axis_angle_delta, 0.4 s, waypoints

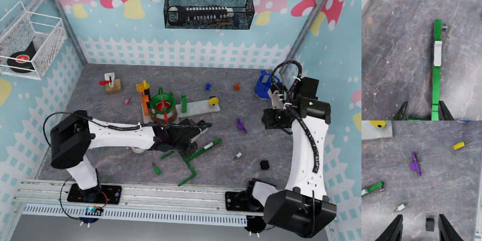R 236 -336 226, 49 6 -87, 14 -99 1, 41. L 193 -66 86, 38 -44 -81, -77 -64 -2, 33. Camera -198 -32 845, 56 2 -83, 5 -100 1

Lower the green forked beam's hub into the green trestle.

right position: 0.1 0.0 0.4; rotation: 0.66 -0.55 0.52 1.2; gripper: 4.1
left position: -0.2 -2.4 -1.7; rotation: -0.76 -0.17 -0.63 3.7; gripper: 3.3
